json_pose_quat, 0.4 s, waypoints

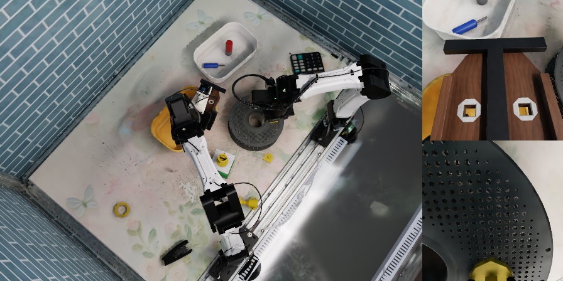R 180 -156 86, 0 0 -100, -65 -76 0, 22. L 387 -11 163, 18 -70 -69, -98 -21 -4, 84. Camera 72 344 1417, 17 -21 -96, -79 -62 0
{"right": {"position": [0.180, -0.156, 0.086], "rotation": [0.002, -0.939, 0.345, 0.000], "gripper": 0.022}, "left": {"position": [0.387, -0.011, 0.163], "rotation": [0.232, 0.712, -0.583, 0.317], "gripper": 0.084}}

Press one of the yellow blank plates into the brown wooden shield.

{"right": {"position": [0.175, -0.157, 0.129], "rotation": [-0.015, -0.944, 0.331, -0.007], "gripper": 0.036}, "left": {"gripper": 0.043}}
